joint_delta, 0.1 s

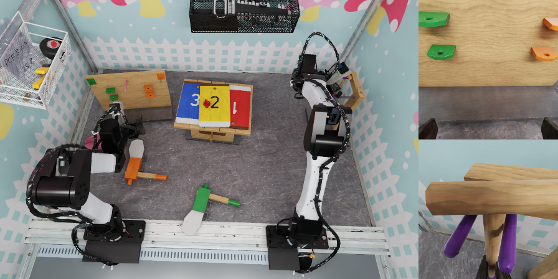R joints -4 132 108 -27 62 49, 530 -488 155, 23 -91 -36, -97 -24 -1, 8. L joints 0 89 23 46 -2 -6, 397 313 104, 93 4 -36, 8 -99 8, 96. Camera -139 -19 922, 48 2 -87, 4 -100 0

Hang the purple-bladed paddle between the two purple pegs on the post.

R501502498499492502492
